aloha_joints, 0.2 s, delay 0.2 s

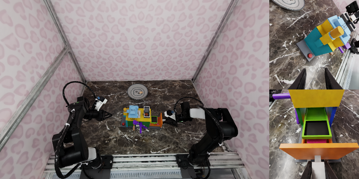R joints -1 96 39 -23 -60 -80, 257 -162 50, 7 86 -51, 100 -9 -1, 18. L joints 16 77 54 -64 55 45, 252 234 168, 25 -78 -58, -58 -60 55, 35. Camera -140 64 874, 66 -1 -75, -2 -100 0
[0.282, 1.349, 0.947, -1.117, 0.958, 0.780, 0.37, -0.019, 1.680, 0.675, -0.407, -1.039, -1.396, 0.19]

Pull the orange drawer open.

[0.282, 1.349, 0.947, -1.117, 0.958, 0.780, 0.38, -0.024, 1.683, 0.681, -0.416, -1.048, -1.404, 0.34]
